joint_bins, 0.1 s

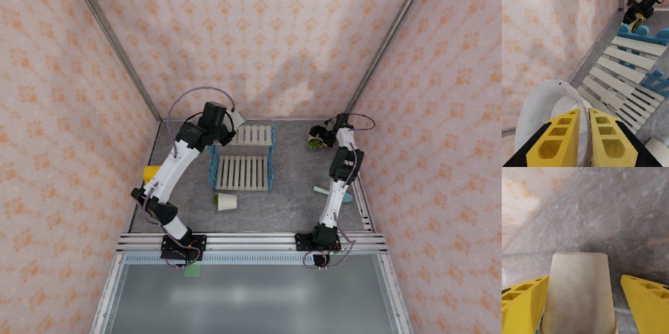R joints -16 144 124 -45 -30 10, 573 -385 37, 48 38 -79, -21 -83 -52, 93. L joints -29 95 112 -58 -6 29, 383 80 348, 68 -32 -65, -68 -60 -42, 11. Camera -160 -4 985, 50 0 -87, 0 -100 -1

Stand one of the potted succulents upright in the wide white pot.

128 128 128 128 128 128 255 128 128 128 128 128 128 1
